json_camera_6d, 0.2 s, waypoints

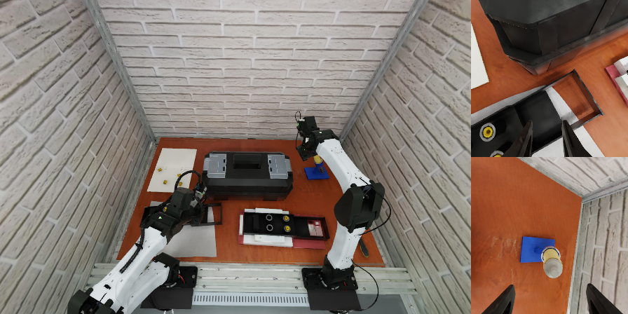R 352 -29 895, 40 11 91, 83 -46 -31, 67. L -149 209 816, 27 3 96, 90 34 -26, 29. Camera 895, 1 -63 -78
{"right": {"position": [0.352, -0.029, 0.895], "rotation": [-0.382, -0.881, 0.280, 0.832, -0.459, -0.312], "gripper": 0.067}, "left": {"position": [-0.149, 0.209, 0.816], "rotation": [0.339, -0.939, -0.064, 0.902, 0.343, -0.262], "gripper": 0.029}}

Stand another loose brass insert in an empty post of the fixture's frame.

{"right": {"position": [0.352, -0.029, 0.895], "rotation": [-0.381, -0.881, 0.279, 0.832, -0.459, -0.312], "gripper": 0.066}, "left": {"position": [-0.183, 0.200, 0.822], "rotation": [0.314, -0.941, -0.127, 0.903, 0.337, -0.266], "gripper": 0.030}}
